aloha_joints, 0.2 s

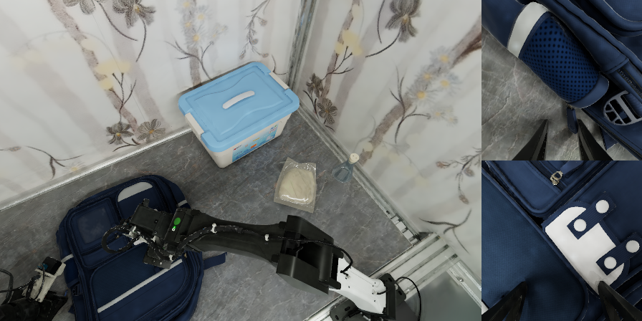R joints 45 137 113 -40 -2 -5, 396 105 52, 29 35 -89, 77 -64 0, 85. L joints 20 119 79 -42 17 63, 399 398 15, 22 -22 -95, -71 -70 0, 35. Camera 145 -9 787, 44 -24 -87, -48 -88 0
[0.342, 2.082, 1.383, -0.731, 0.292, 1.106, 0.36, 0.793, 2.383, 1.975, -0.690, -0.033, -0.082, 0.89]

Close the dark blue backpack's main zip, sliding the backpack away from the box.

[0.342, 2.078, 1.369, -0.722, 0.292, 1.105, 0.27, 0.801, 2.403, 1.967, -0.717, -0.028, -0.085, 0.89]
